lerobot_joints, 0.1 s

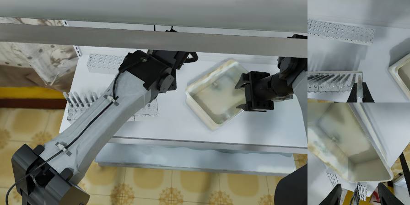R joints -11 119 109 -69 -21 74, 446 -256 142, 24 32 -91, -96 -7 -28, 59. L joints -33 123 120 -59 -22 -34, 473 2 184, 57 8 -82, 12 -99 -1, 9. Camera 120 -18 711, 46 3 -89, 6 -100 0
{"right_j1.pos": -10.9, "right_j2.pos": 119.0, "right_j3.pos": 109.3, "right_j4.pos": -69.5, "right_j5.pos": -21.2, "right_j6.pos": 74.2, "right_grip.pos": 64, "left_j1.pos": -32.6, "left_j2.pos": 123.5, "left_j3.pos": 120.2, "left_j4.pos": -58.8, "left_j5.pos": -21.8, "left_j6.pos": -34.0, "left_grip.pos": 10}

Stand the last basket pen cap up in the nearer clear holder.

{"right_j1.pos": -10.9, "right_j2.pos": 119.0, "right_j3.pos": 109.3, "right_j4.pos": -69.5, "right_j5.pos": -21.2, "right_j6.pos": 74.2, "right_grip.pos": 65, "left_j1.pos": -32.9, "left_j2.pos": 122.0, "left_j3.pos": 119.9, "left_j4.pos": -58.4, "left_j5.pos": -22.2, "left_j6.pos": -34.9, "left_grip.pos": 1}
